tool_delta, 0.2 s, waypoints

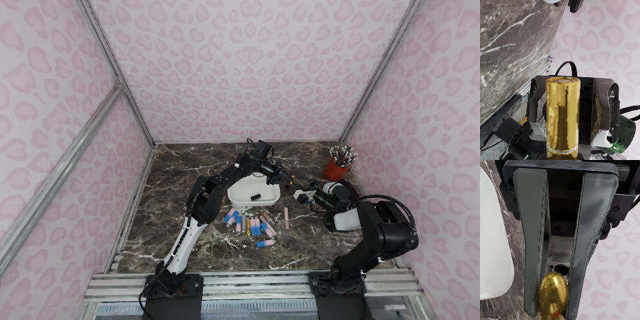R 253 728 482, -68 5 73, 32 -87 36, 36. L 220 713 470, 89 32 -32, 42 -84 34, 17. Camera 883, 0 77 63, 100 -1 0

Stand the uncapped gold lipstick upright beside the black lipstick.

R494496511501497503500 L500500500500500500483
